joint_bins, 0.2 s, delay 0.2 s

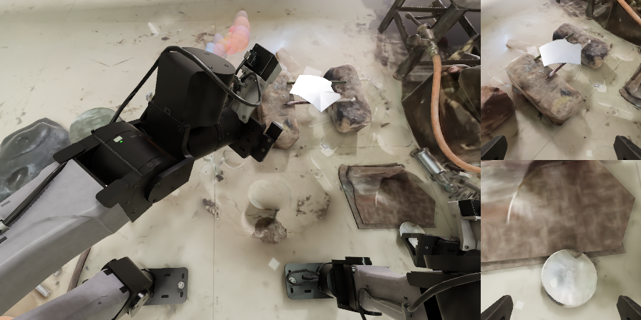R joints -94 78 43 -52 -29 -85, 73 -427 61, 49 -6 -87, -14 -99 0, 91. L joints -40 69 55 -17 5 3, 290 -46 239, 60 -61 -52, -71 -70 -1, 91. Camera 54 1 555, 41 -3 -91, -3 -100 2

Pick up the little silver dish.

132 136 122 140 128 132 228 128 128 128 128 128 128 255
